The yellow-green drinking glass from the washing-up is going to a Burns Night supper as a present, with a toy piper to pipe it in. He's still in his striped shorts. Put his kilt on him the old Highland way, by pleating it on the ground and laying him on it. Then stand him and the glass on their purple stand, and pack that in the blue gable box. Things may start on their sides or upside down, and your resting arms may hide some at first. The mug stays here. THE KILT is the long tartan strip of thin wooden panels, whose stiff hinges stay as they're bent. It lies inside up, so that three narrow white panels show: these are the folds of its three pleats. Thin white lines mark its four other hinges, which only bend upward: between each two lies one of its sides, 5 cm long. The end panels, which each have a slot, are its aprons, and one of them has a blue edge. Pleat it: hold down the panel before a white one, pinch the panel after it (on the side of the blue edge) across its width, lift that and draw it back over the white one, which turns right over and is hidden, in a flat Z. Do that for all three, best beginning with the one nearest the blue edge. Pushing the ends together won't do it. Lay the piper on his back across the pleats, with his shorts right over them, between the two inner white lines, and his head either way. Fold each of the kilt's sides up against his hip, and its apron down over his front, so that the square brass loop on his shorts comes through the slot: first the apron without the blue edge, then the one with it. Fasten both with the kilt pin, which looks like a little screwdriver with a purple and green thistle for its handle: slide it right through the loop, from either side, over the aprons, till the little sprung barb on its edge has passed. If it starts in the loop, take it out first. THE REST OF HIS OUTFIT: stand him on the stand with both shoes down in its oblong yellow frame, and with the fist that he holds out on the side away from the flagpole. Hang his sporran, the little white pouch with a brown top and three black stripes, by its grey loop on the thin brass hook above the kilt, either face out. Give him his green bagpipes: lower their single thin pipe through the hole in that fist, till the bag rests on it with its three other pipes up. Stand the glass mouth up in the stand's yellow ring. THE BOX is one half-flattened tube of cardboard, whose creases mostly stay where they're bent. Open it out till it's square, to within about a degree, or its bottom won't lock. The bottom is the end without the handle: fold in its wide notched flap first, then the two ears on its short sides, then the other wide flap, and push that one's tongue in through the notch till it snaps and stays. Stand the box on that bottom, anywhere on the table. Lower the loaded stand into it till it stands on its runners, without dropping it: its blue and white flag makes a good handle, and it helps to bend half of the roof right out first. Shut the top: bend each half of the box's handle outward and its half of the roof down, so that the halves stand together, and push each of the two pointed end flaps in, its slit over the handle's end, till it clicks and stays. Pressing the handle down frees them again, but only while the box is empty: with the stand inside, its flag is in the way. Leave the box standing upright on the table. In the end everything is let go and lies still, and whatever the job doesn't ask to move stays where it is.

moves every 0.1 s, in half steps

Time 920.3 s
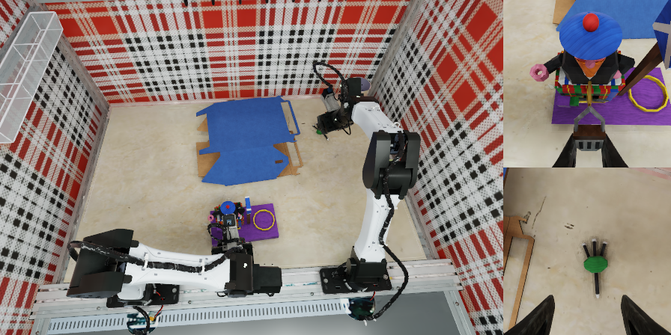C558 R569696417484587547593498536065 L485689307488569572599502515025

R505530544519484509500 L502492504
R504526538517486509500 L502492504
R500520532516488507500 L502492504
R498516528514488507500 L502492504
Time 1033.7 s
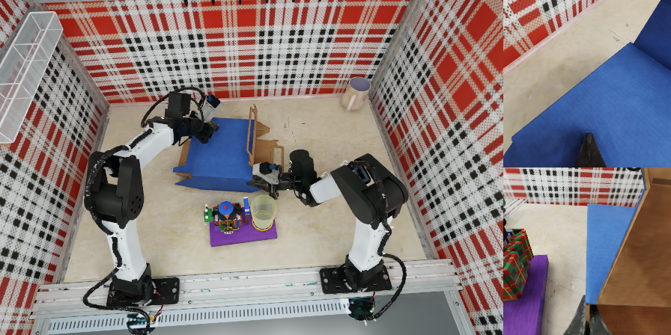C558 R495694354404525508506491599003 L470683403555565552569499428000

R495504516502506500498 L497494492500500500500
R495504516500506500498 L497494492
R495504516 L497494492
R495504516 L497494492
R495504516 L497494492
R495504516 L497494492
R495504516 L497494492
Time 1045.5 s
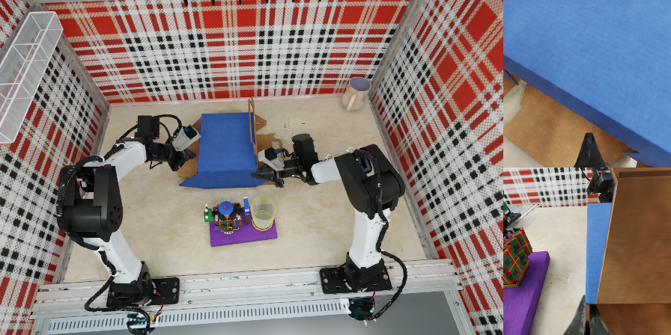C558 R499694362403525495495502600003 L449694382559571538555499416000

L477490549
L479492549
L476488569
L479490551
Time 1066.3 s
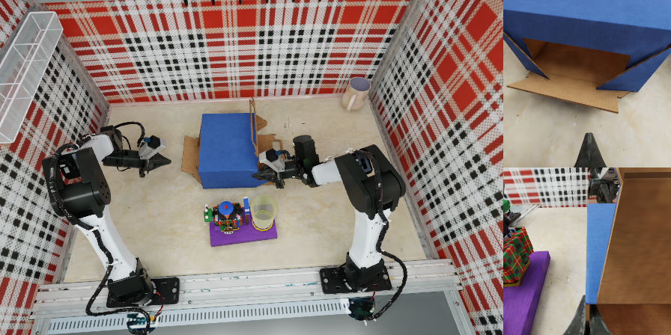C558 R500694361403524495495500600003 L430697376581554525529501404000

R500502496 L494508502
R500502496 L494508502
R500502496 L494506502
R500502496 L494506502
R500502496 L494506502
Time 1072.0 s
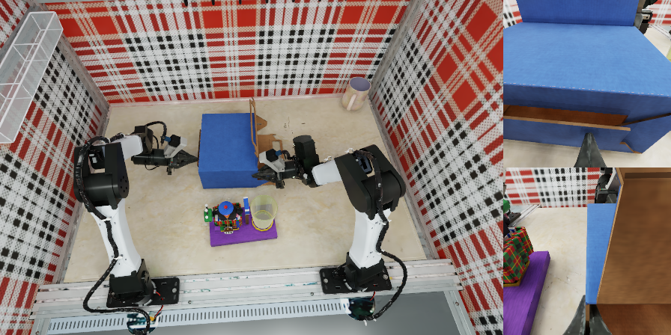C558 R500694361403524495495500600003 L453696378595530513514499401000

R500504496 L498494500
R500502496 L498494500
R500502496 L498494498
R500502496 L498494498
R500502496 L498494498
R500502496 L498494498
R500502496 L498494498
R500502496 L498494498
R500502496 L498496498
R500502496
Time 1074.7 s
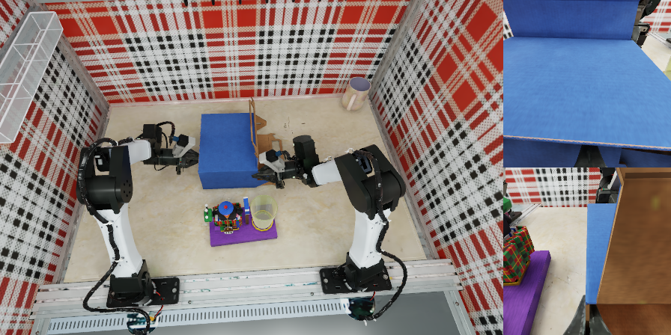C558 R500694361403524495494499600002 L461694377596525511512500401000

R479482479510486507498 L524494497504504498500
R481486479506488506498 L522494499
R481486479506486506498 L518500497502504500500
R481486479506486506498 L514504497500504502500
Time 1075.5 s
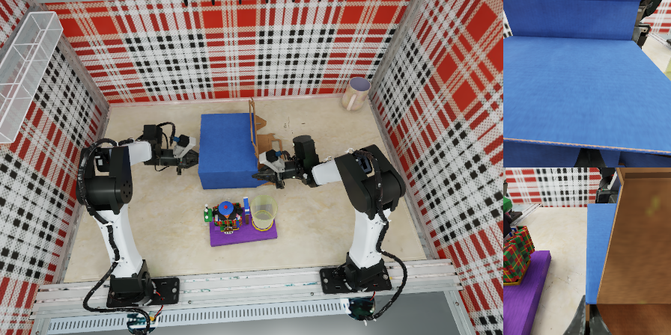C558 R500694360403524494494499600003 L462694377596525512512499401000

R481486479506488506498 L510514501498504506500
R481486479506488506498 L510514501500504506500
R481486481508488506498 L510514503
R481486481506488506498 L510514503
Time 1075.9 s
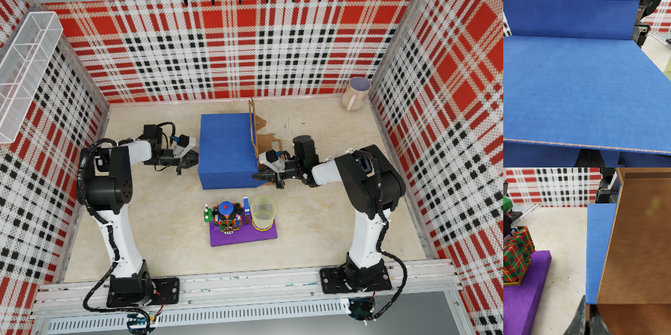C558 R500694360403524494494499600003 L462694377596526511512499401000

R481486481506488506498 L510514503
R481486481506488506498 L510514503
R481486481506488506498 L510514503
R481486481506488506498 L510514503
R481486481506488506498 L510514503
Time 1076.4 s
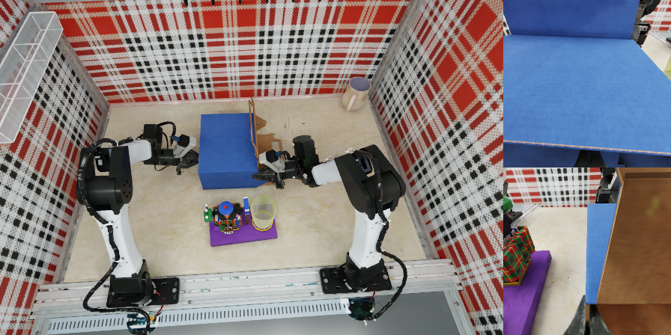C558 R500694360403524494494499600002 L462694377596527511512499401000

R481486481508488506498 L510514503
R481486479508486506498 L508512502
R481486479508486506498 L508512500
R481486479508486506498 L508512500
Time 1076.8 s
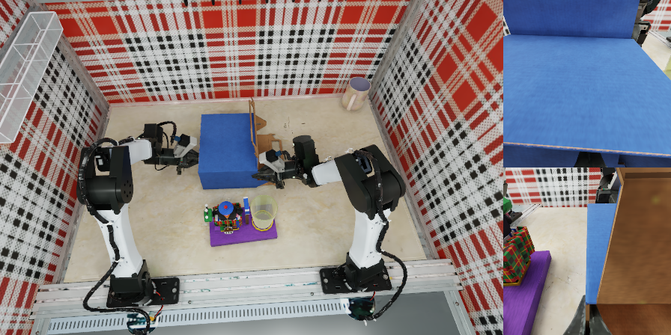C558 R500694360403524495494500600003 L462694377596527511511499401000

R481486479508486506498 L508512500
R481486479508486506498 L508512500
R481486479508486506498 L508512500
R481486479508486506498 L506512500
R481486479508486506498 L504510500
R481486479508486506498 L498508502
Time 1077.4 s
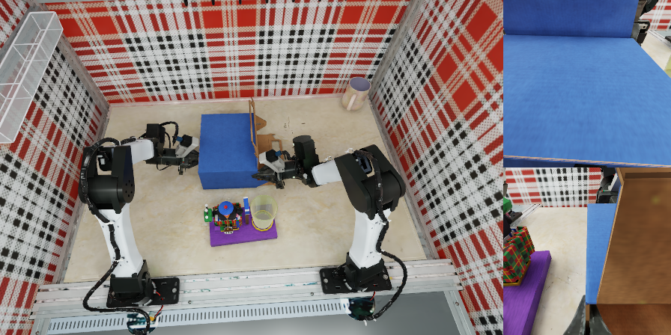C558 R500694360403524495494500600003 L463695377596527510510500401000

R481486479508486506498 L498508502
R481486479508486506498 L496508502
R481486479508486506498 L496508502
R481486479508486506498 L498508502
R481486479508486506498 L496508502
R481486479508486506498 L496508502
R481486479508486506498 L496508502
R481486479508486506498 L496508502
R481486479508486506498 L496508502
R481486479508486506498 L496506502
R481486479508486506498 L496506502
R481486479508486506498 L496506500
R497506488498498498498 L474492506502498496500
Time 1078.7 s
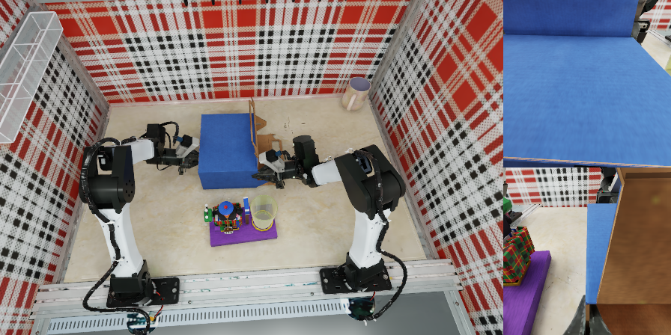C558 R500694360403524495494500600003 L463695377596527509510500400000

R512528497487508489498 L451480511504500492500
R514530499487510489498 L427488512504500496500
R516530501489510489498 L407498506502496502500
R520534503489512487498 L400490494498490508500
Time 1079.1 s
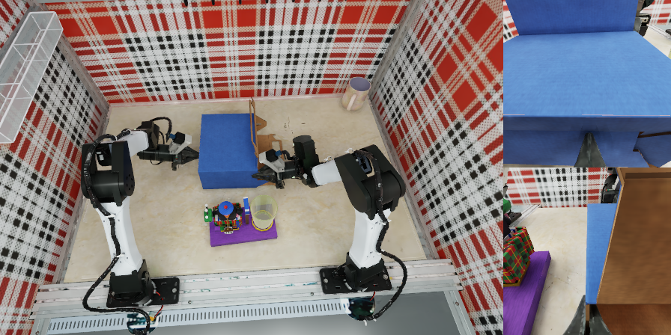C558 R500694361403524495495500600003 L456695381596527509508505400000

R520536505487514485498 L403480484495488512500
R520536505487514485498 L405476484491480523500
R520536503487514485498 L407476484488476531500
R520536503487512485498 L419474485490476531500
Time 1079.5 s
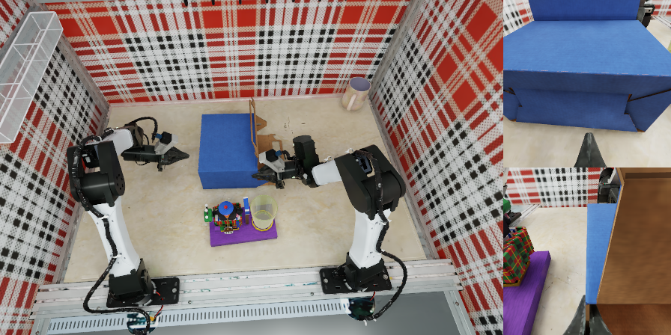C558 R500694361403524495495500600003 L444694380592535515515503401000

R512526503493508490498 L429470488490476529500
R508520500497504492498 L434478492490478527500
R504514498498502494498 L436488492491478523500
R500510498500500496498 L440490492491478521500
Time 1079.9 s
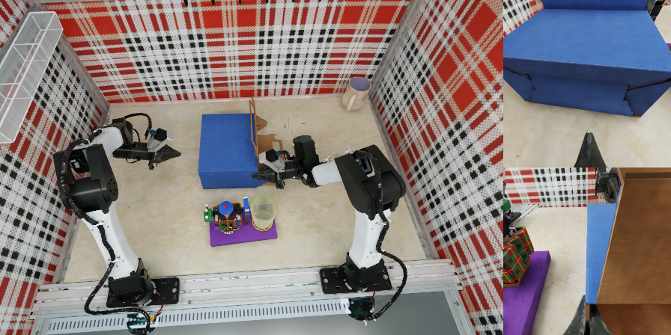C558 R500694361403524495495500600003 L438691380587545520521503402000

R498506498502498498498 L444488491493480520500
R498502498504498500498 L448484493495480518500
L454484493495484514500
L460486492497486510500
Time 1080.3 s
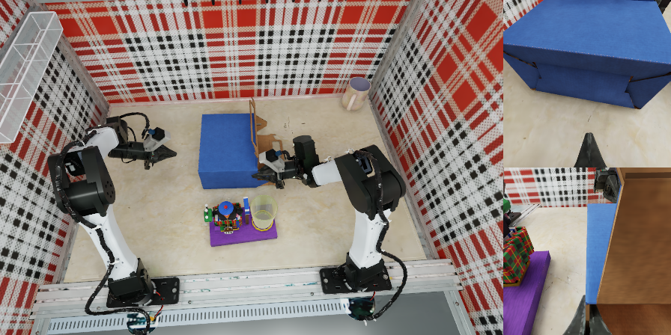C558 R500694361403524495495500600003 L435691380583551523525502403000

L466488492498488508500
L470494492496488506500
L473498490494488504500
L473502488492490503500
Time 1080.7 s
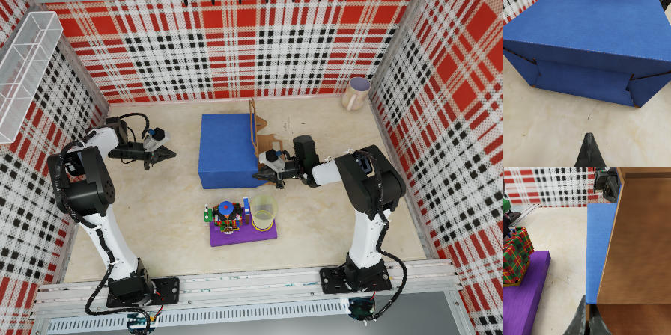C558 R500694361403524495495500600003 L435691379583551523526501403000

L473500490494490504500
L473498490494490504500
L473498490494490504500
L473498490494490504500
L473498490494490504500
L473498490494490504500
L477496491496492504500
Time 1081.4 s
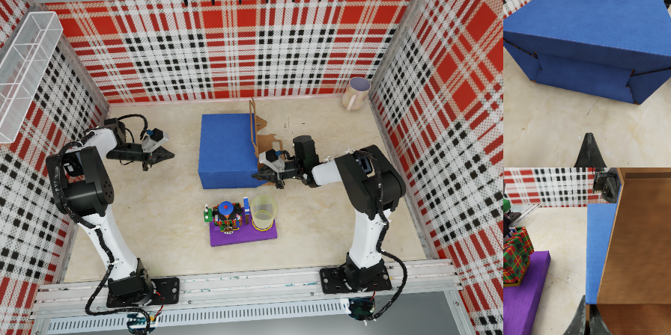C558 R500694361403524495495500600003 L432693379582553524528499404000

L486492493498494502500
L496490496
L500490498
L500490498
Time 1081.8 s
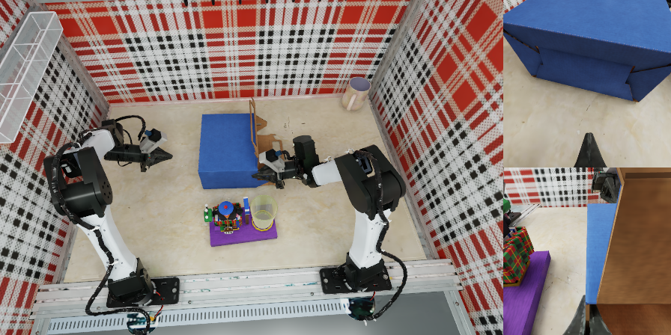C558 R500694361403524495495500600003 L431693378581553524530498405000

L498490500
L500490500
L500490500
L500490500
L500490500
L500490500
L498490500
L498494500
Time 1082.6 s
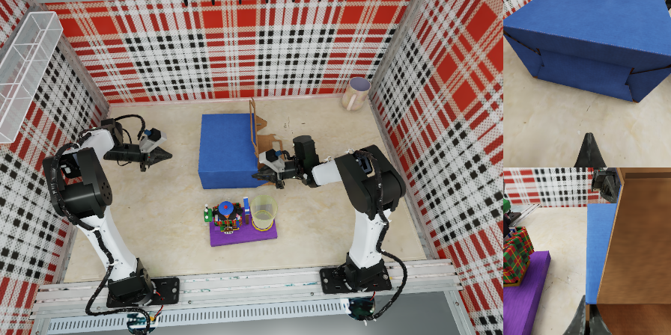C558 R500694361403524495495500600003 L431691378581553525530499405000

hold
hold
hold
R500500498500500498498 L511490489485498509536
R502498496496500498498 L524480475471494518536
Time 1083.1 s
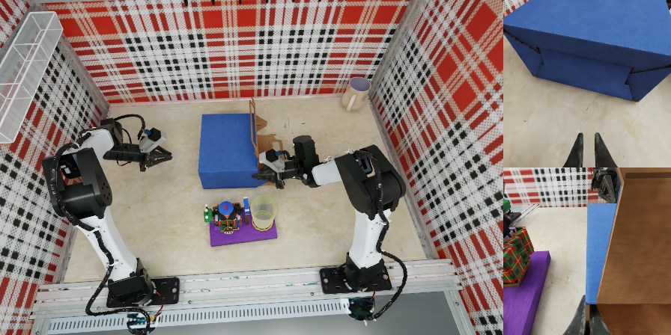C558 R500694361403524495495500600003 L431691378580555524531497405023

R502496496 L534466466460490524523
R502496496 L542456463454490527500
R500496498498500500498 L540460462452488529500
R500496500500500500498 L534468466450486529500
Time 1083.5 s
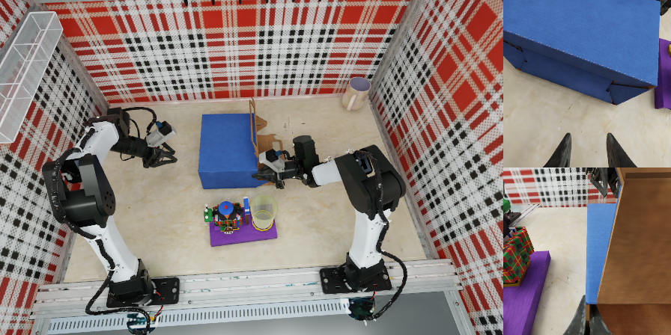C558 R500694361403524495495500600003 L438684373571569516536484408035

R500496500 L533474460448484531500
R500496500 L533474456448484531500
L535472452452482531500
R500496500 L537468450456480531500
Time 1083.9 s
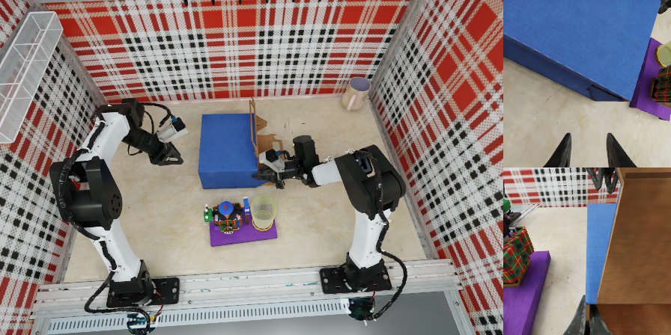C558 R500694361403524495495500600003 L444681367559580502545469416035

R500496500 L543472449472470532500
R500496500 L551474453488462533500
R500496500 L555474449500456534500
R500496500 L557474459506454532500
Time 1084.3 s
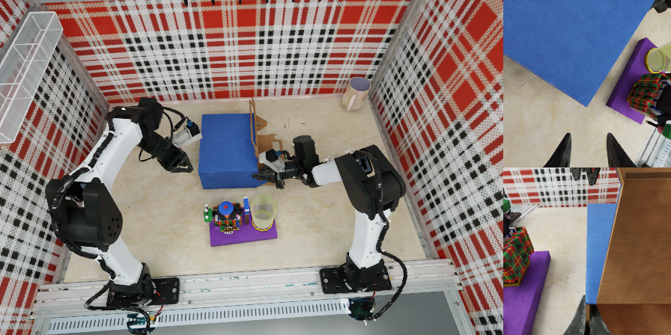C558 R500694361403524495495500600003 L453675356546589503560471426035

R500496500 L537486486506460524500
R500496500 L535490490506458524500
R500496500 L539492486506456526500
R500496500 L533494486507464522500
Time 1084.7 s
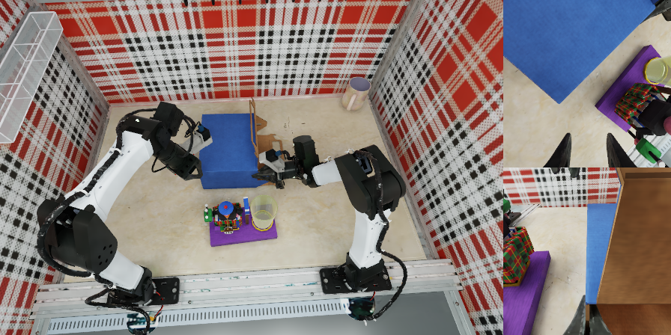C558 R500694361403524495495500600003 L461672349533594510574481436035

R500496500 L537478480509464523500
R500496500 L532472476506460526500
R500496500 L527476478504462524500
R500496500 L540472472506460528500
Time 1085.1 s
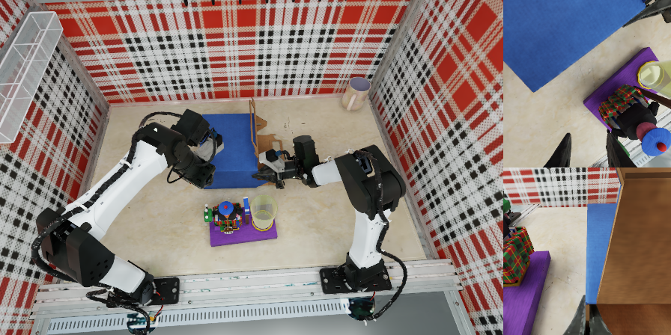C558 R500694361403524495495500600003 L468669342520597515584491446035

R500496500 L544472473510454531500
R500496500 L531478484510462527500
R500496500 L535484480508460529500
R500496500 L531488480508454533500
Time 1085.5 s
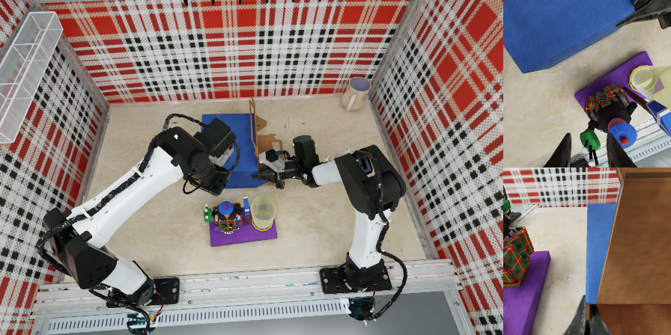C558 R500694361403524495495500600003 L475664336507598520591502459035

R500496500 L527490488508462529500
R500496500 L531490480512464525500
R500496500 L527490478514458527500
R500496500 L536488476527458516500
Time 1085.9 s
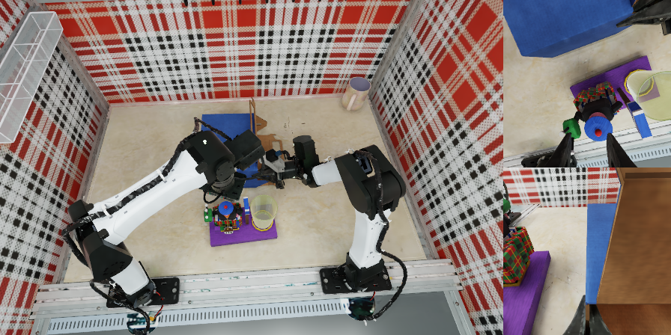C558 R500694361403524495495500600003 L483662330495597524596512473035

R500496500 L546494473538460502500
R500496500 L537498478545460493500
R500496500 L537496488551460487500
R500496500 L542492497553462481500
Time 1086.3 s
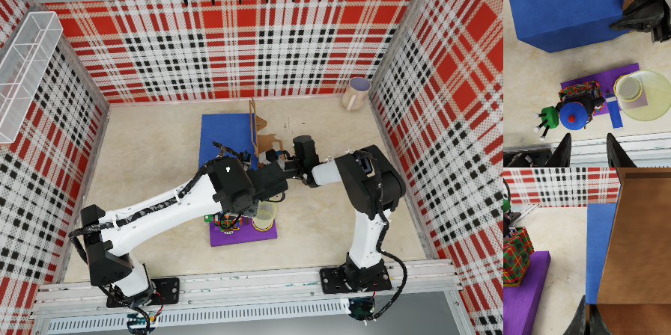C558 R500694361403524495495500600003 L490663323491592538599514489035

R500496500 L542494501551466481500
R500496500 L536498506545470485500
R500496500 L526496506543474491500
R500496500 L518494505538476494500
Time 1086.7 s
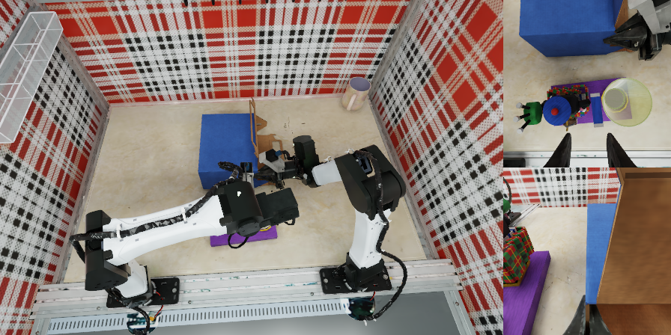C558 R500694361403524495495500600003 L494662320493585552600507503035

R500496500 L514496503534480498500
R500496500 L510500501532482502500
R500496500 L506506504526486506500
R500496500 L501510508519492509500
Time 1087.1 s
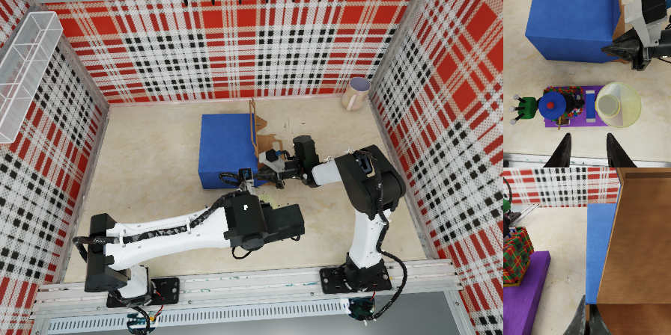C558 R500694361403524495495500600003 L496661318492580560599501511035

R500496500 L499508512513494511500
R500496500 L503504514511498509500
R500496500 L509500515510498505500
R500496500 L513498515510500503500
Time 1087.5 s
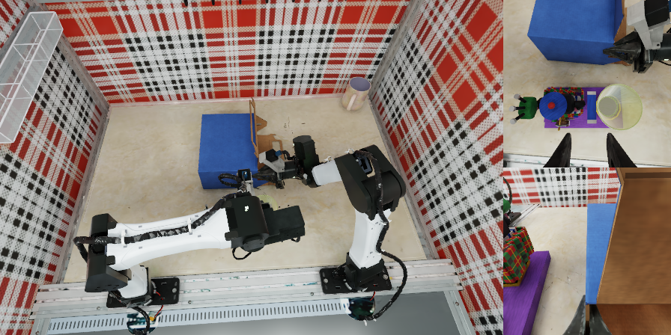C558 R500694361403524495495500600003 L496661318492579561599500513035

R500496500 L513498513510500503500
R500496500 L515498513510500503500
R500496500 L513498513510500503500
R500496500 L513498513510500503500
R500496500 L513498513510500503500
R500496500 L513498513510500503500
R500496500 L513498513510500503500
R500496500 L511498511510500503500
R500496500 L511498509508500502500
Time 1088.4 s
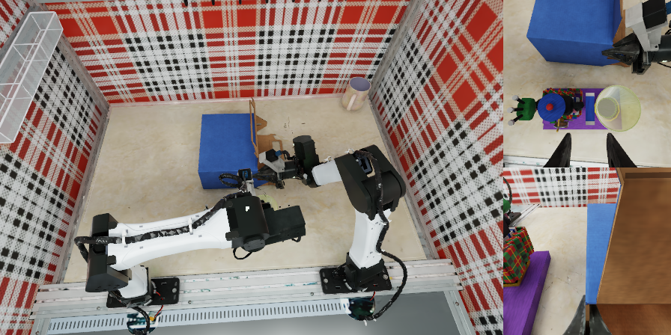C558 R500694361403524495495500600003 L496661319492578562599500513035

R500496500 L511498509508500502500
R500496500 L509500511508500502500
R500496500 L509500509508500502500
R500496500 L509500509508500502500
R500496500 L509500509508500504500
L509500509508500504500
R500496500 L509500509508500504500
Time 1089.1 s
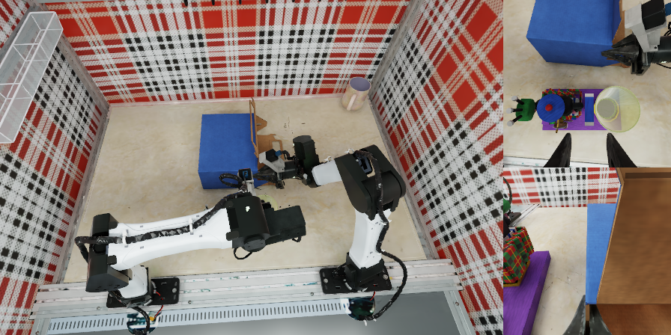C558 R500694361403524495495500600003 L496661319492578562599500513035

R500496500 L507500508506500504500
R500496500 L507498508506500502500
R500496500 L507498508506500502500
R500496500 L510498507506500502500
R500496500 L510498507506500502500
R500496500 L510498507506500502500
R500496500 L503516522510502507500
R500496500 L496532536513504509500
R500496500 L494552534507504508500
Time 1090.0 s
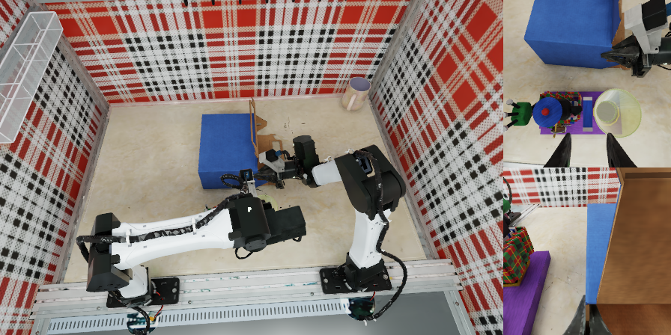C558 R500694361403524495495500600003 L496665321490577563599502513035

R500496500 L494556528500504506500
R500496500 L503532518
R500496500 L505526516500506496500
R500496500 L503526514500506498500
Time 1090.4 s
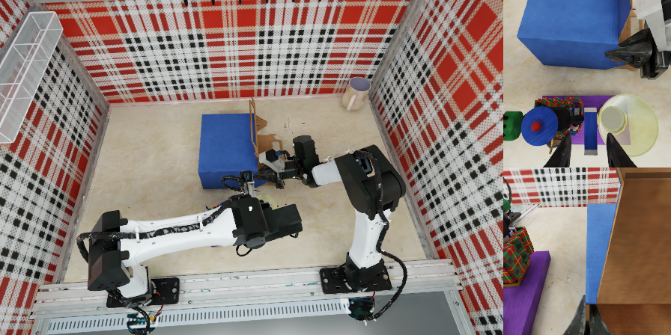C558 R500694361403524495495500600003 L495672324489576564599503513035

R500496500 L499524512
R500496500 L501518512
R500496500 L501516510
R500496500 L499516510
